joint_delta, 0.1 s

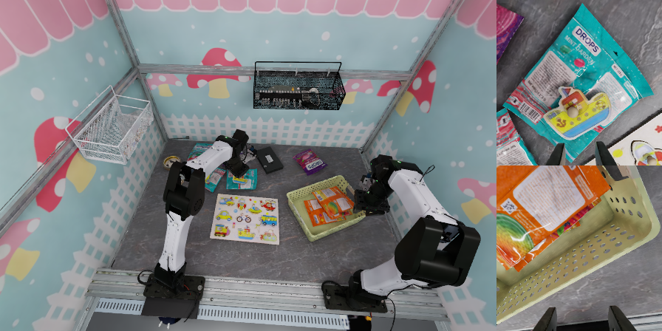R joints -11 89 74 -76 0 -1, 261 -354 144, -2 0 -100, -17 -98 1, 43. L joints -22 125 108 -57 2 21, 452 121 89, 23 -12 -97, -67 -74 -7, 25. Camera -117 55 833, 64 3 -77, 6 -100 1

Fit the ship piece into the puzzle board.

R500500500500500500501 L512503481554521416501
